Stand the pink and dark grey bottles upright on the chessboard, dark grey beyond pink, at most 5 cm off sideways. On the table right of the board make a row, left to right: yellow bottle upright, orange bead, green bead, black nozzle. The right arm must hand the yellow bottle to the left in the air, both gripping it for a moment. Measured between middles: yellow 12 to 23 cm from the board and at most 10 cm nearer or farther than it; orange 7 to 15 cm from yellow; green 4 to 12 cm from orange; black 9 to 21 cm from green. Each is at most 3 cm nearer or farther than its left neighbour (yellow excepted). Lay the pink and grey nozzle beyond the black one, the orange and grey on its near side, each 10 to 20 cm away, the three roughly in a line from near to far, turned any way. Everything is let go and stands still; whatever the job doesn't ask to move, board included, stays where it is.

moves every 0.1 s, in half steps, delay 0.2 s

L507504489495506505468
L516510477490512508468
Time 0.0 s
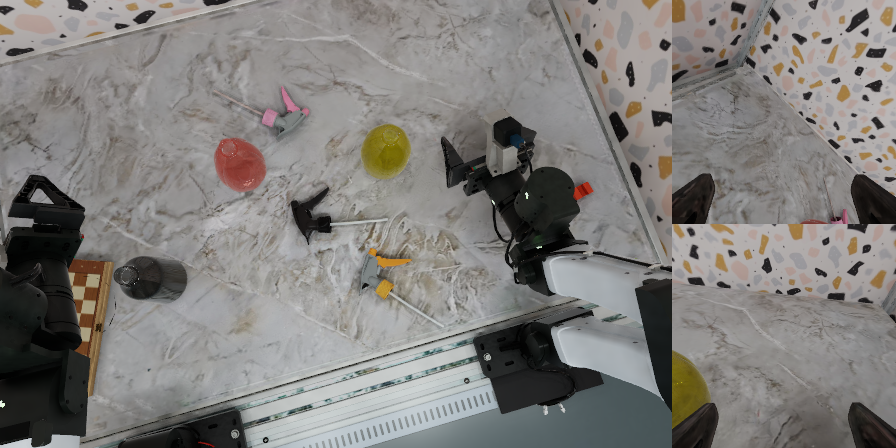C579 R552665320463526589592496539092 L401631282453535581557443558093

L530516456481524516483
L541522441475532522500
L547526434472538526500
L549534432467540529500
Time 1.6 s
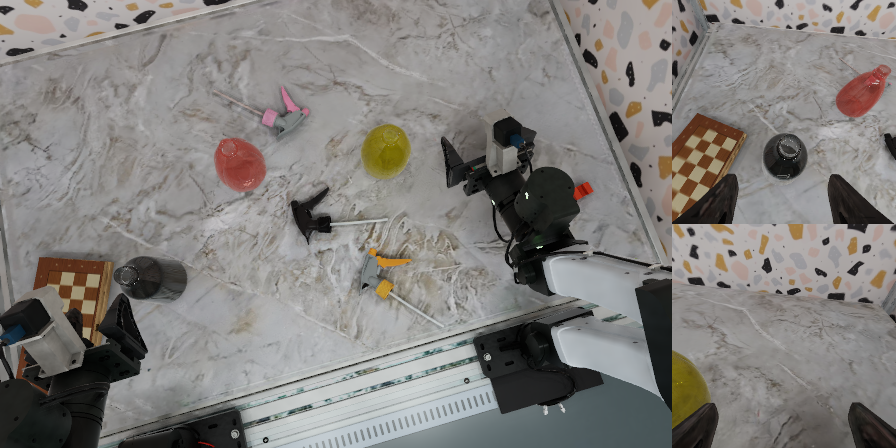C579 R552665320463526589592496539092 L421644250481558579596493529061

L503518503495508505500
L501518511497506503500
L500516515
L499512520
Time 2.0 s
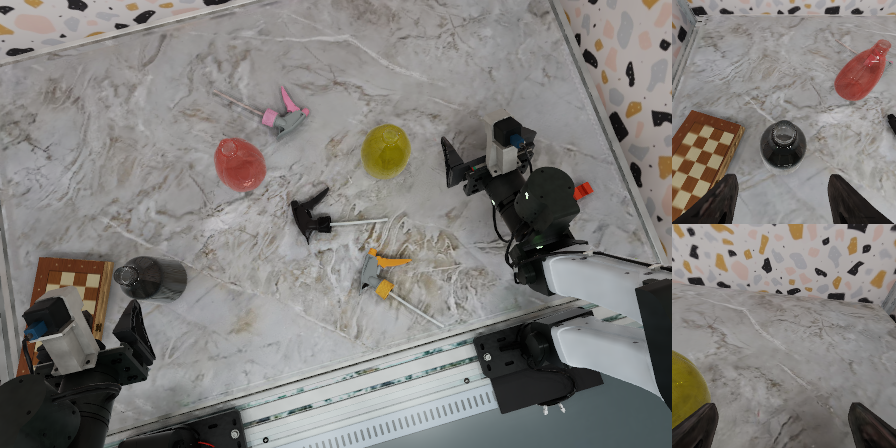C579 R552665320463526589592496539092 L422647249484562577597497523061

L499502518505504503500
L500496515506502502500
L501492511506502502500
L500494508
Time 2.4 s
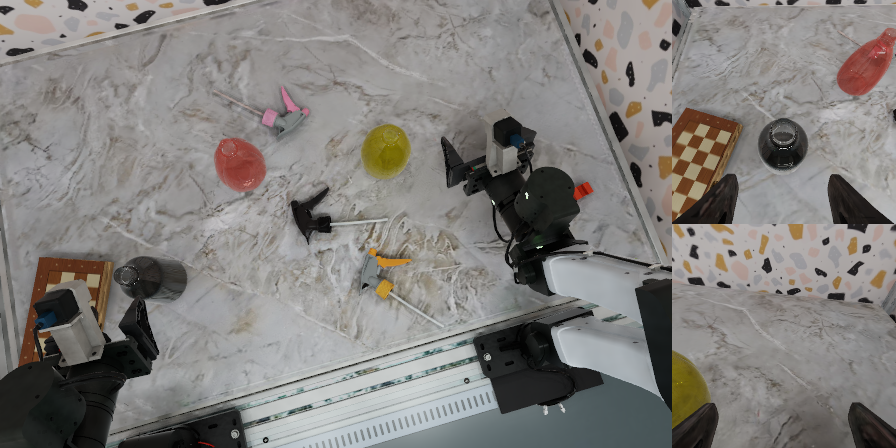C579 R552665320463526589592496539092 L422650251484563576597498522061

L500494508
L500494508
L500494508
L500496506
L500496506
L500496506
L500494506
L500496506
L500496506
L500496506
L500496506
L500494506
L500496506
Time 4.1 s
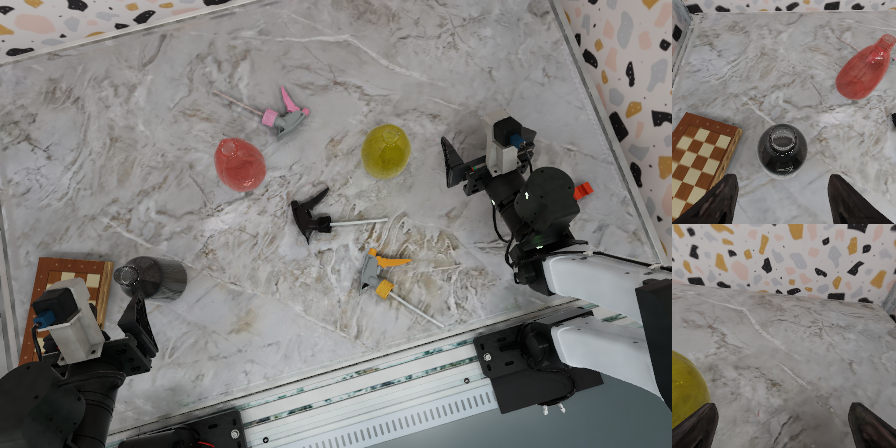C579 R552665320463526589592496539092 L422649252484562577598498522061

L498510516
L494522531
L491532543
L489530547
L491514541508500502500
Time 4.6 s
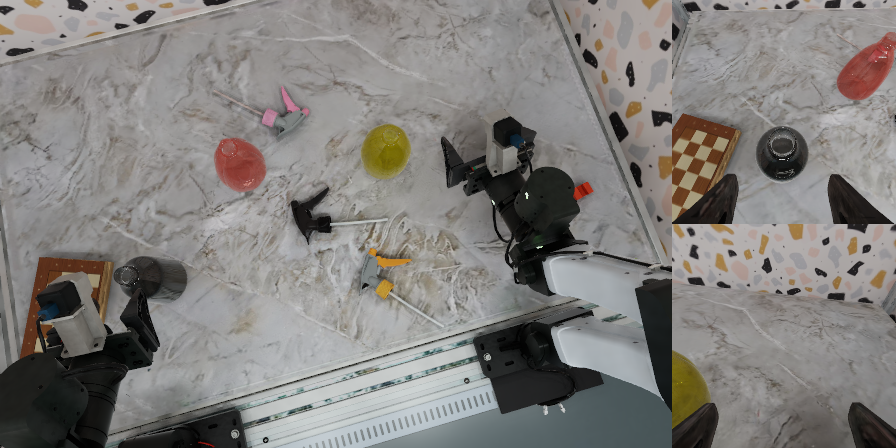C579 R552665320463526589592496539092 L422652254484563576598498522061

L492504537510500503500
L493500533510500503500
L494500529508500502500
L493502525506500502500
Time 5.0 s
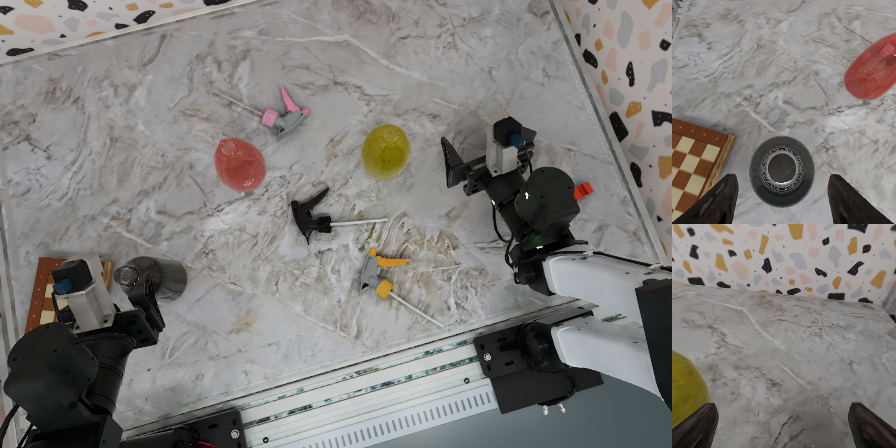C579 R552665320463526589592496539092 L421657259485564575598498522061

L495500519
L496502515
L496502515
L496504515
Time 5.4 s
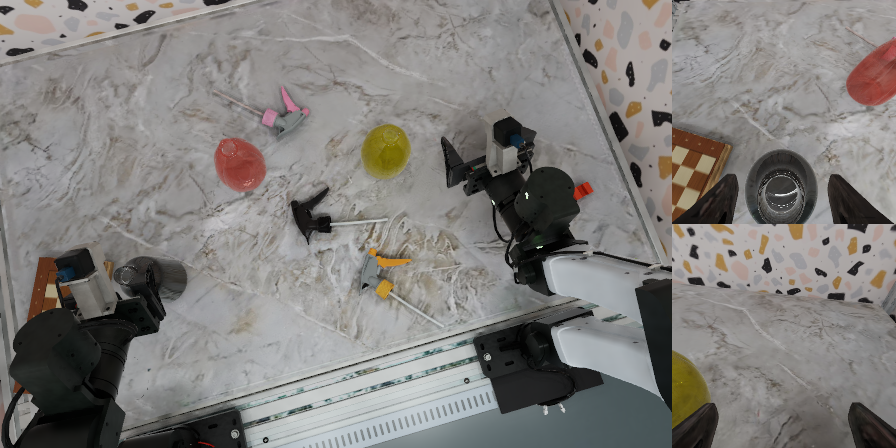C579 R552665320463526589592496539092 L420659263485564575598498522061

L496506515
L497502512
L498498508
L497496503
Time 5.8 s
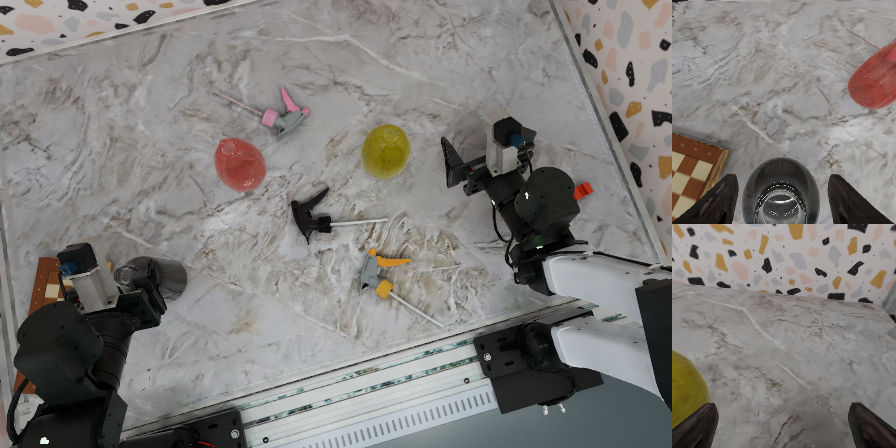C579 R552665320463526589592496539092 L420661264484564575598498522061

L498496501
hold
hold
hold
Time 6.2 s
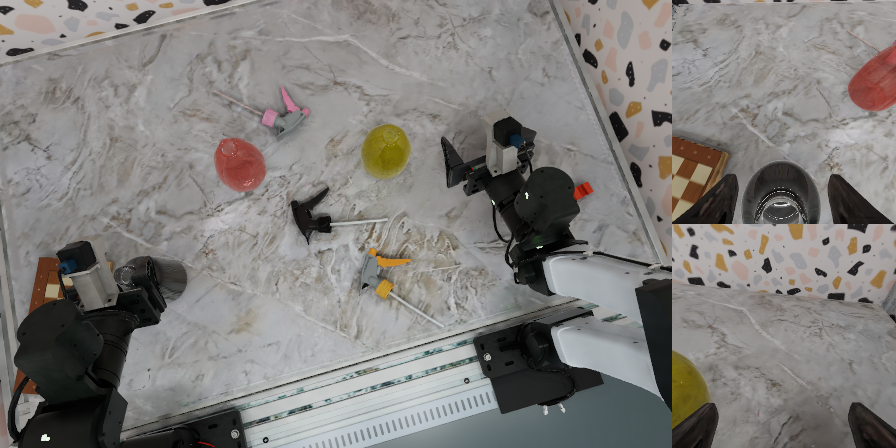C579 R552665320463526589592496539092 L419660265484563576598498522061

hold
L500498500502500501494
L500498500502500501494
L500500500502500501488
L500498500502500501488
L500498500502500501488
L500496500502500501488
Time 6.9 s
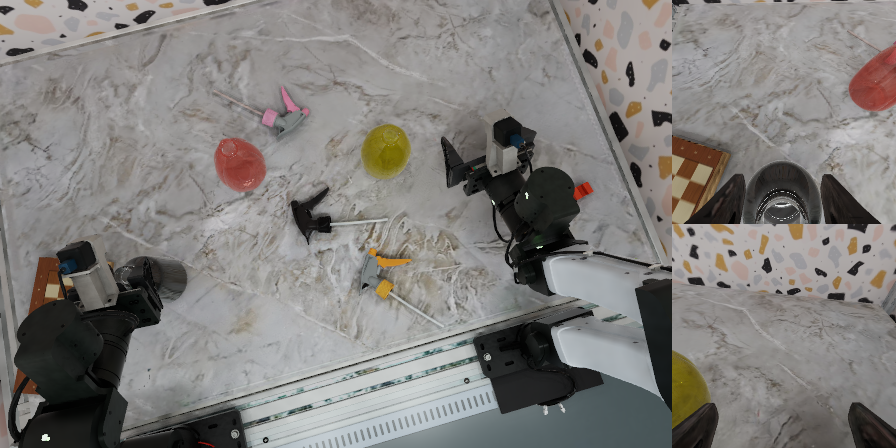C579 R552665320463526589592496539092 L419661265484563576598498522049

L500496500502500501488
L500496500502500501488
L500496500502500501488
L500496500502500501488
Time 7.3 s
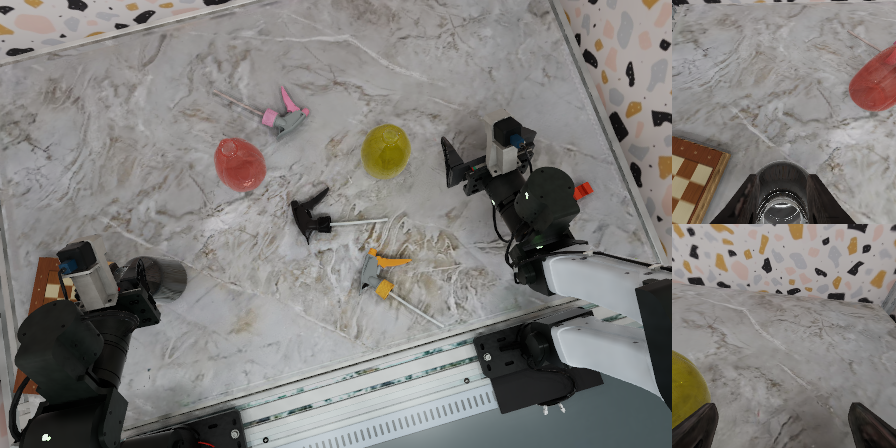C579 R552665320463526589592496539092 L419661265484563576598498522032

L500498500500500500488
L500498500500500500488
L500498500500500500494
L500498500500500500494
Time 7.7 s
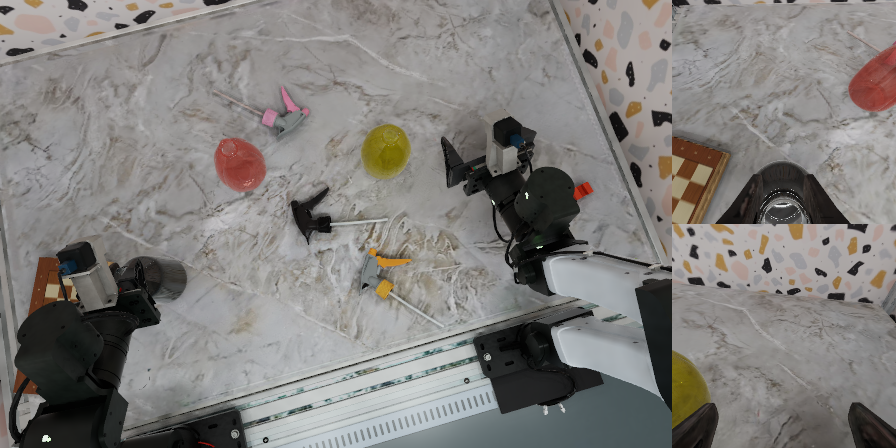C579 R552665320463526589592496539092 L419660265484563576598498522029

L500476500500500500494
L500452500500500500504
L478420496500492500500
L456392492502484501500
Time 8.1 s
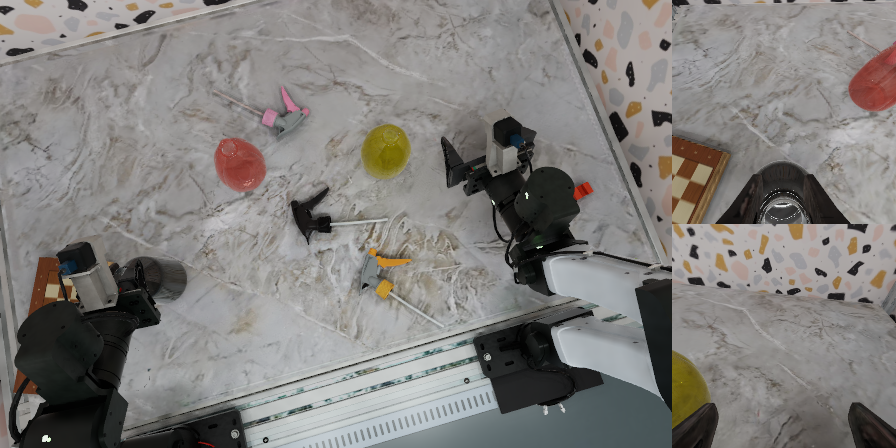C579 R552665320463526589592496539092 L419660265484563576598498522029

L432416482500476500500
L422456473496472499500
L426492468490472497500
L427498472491472495500
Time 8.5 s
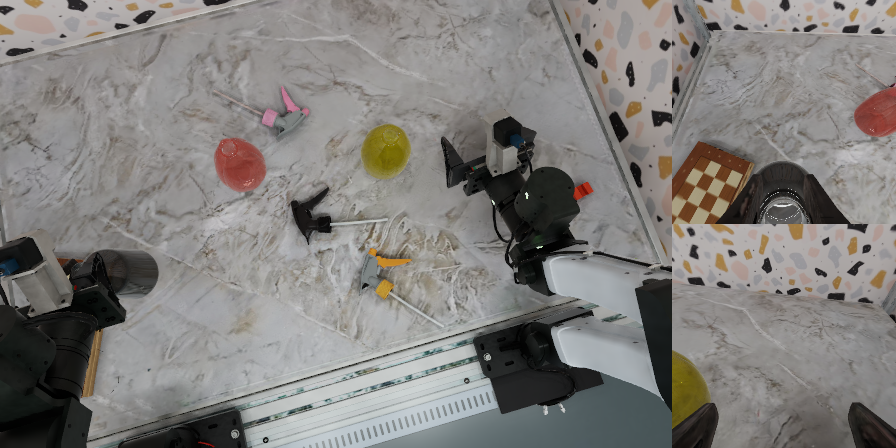C579 R552665320463526589592496539092 L411645265475559577595498532029

L425486480495472497500
L424478484500472500500
L422478483500472500500
L419480485502472501500
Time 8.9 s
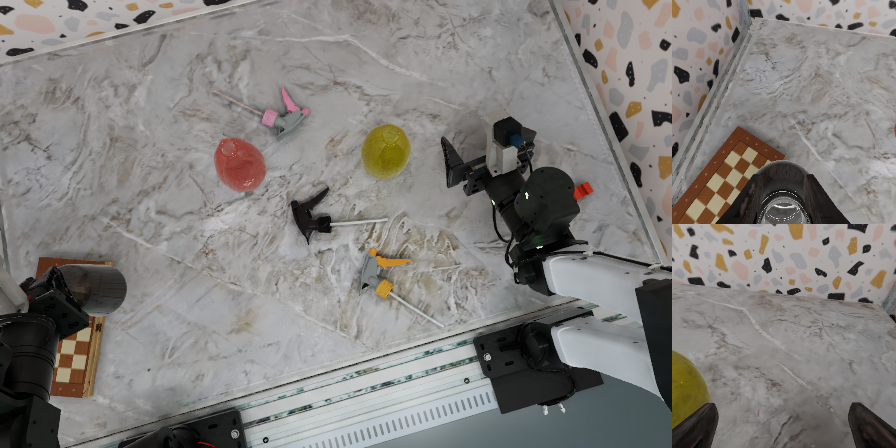C579 R552665320463526589592496539092 L397646259463563569587498548029

L426478490501476502500
L433486496503478503500
L442492501505482503500
L454492502505486505500
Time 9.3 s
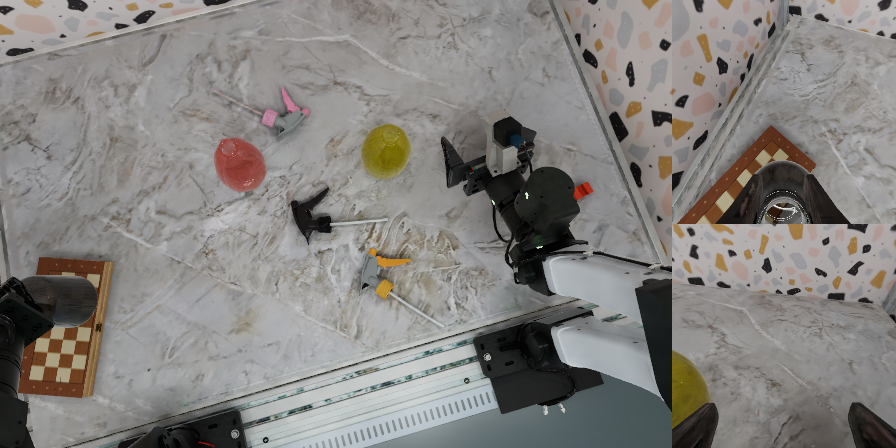C579 R552665320463526589592496539092 L385646255454565561579498561029

L467500508505490505500
L477508508503494503500
L481520507
L484524504
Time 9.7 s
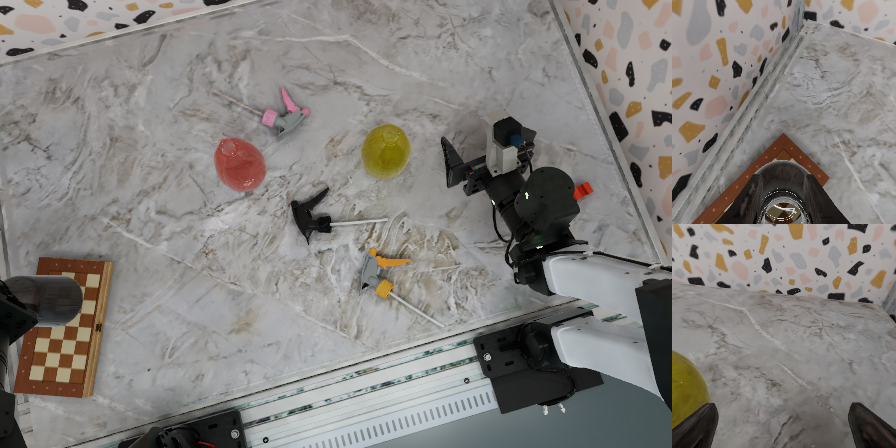C579 R552665320463526589592496539092 L380647256450563559576498565029

L488516505
L488512505
L490512506
L491518504
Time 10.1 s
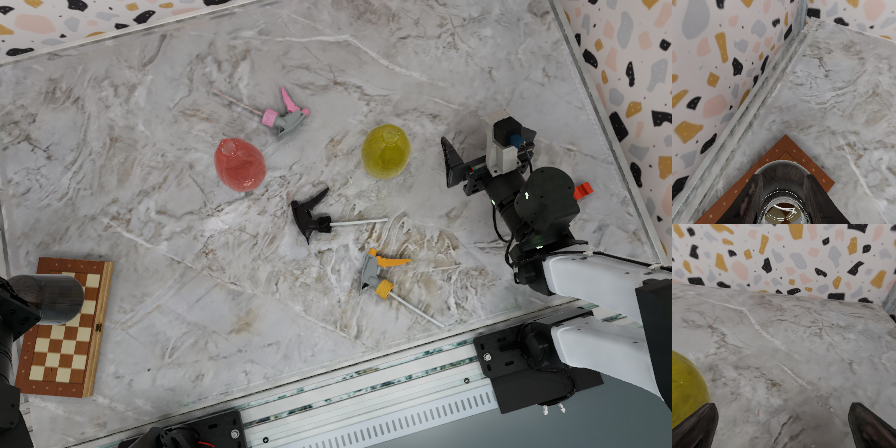C579 R552665320463526589592496539092 L378650256450563559575498566029

L491520504
L491516504
L491508504
L493504502
